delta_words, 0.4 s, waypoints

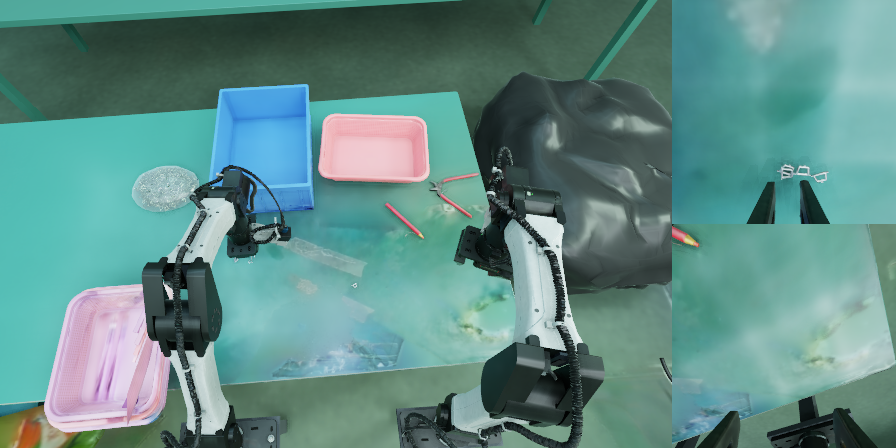R 268 727 261, -1 100 -1, 93 1 -37, 59. L -238 875 362, 0 100 -1, 9 -1 -100, 17. Camera 899, -2 90 44, 100 2 0

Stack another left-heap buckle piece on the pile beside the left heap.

R up 2 tipaway 0 open 1 L right 4 down 8 away 1 tipaway 0 close 1
